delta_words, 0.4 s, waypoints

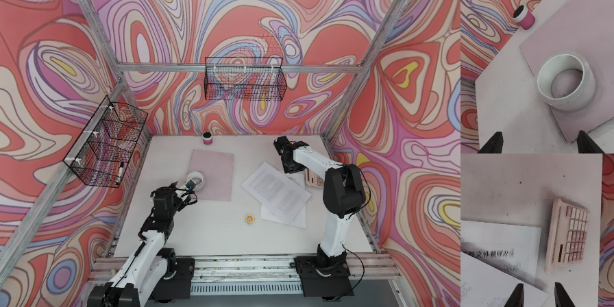R 345 769 528, 52 81 26, 85 -53 -5, 27. L -210 747 406, 10 47 88, 70 59 -40, 64. Camera 873, 1 78 63, 100 -1 0

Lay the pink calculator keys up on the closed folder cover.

R right 42 down 4 away 21 tipnear 3 cw 11 tipright 13 close 1 L left 22 up 18 away 14 tipnear 6 ccw 13 tipright 13 open 1
